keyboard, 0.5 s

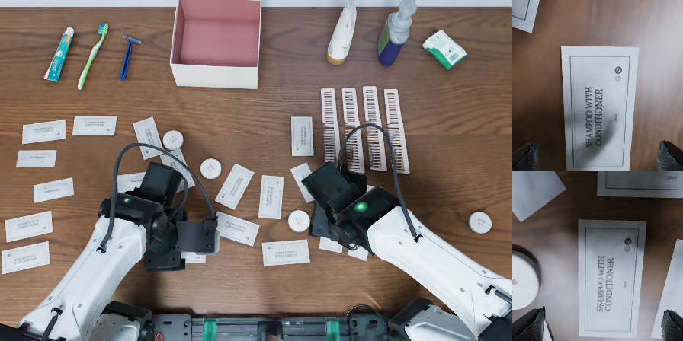R 163 832 175, 3 98 18, 98 0 -19, 62. L -147 843 130, 14 99 -2, 3 -3 -100, 61. Camera 891, 1 95 32, 100 -1 0

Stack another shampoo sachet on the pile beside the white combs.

L> a1 s1
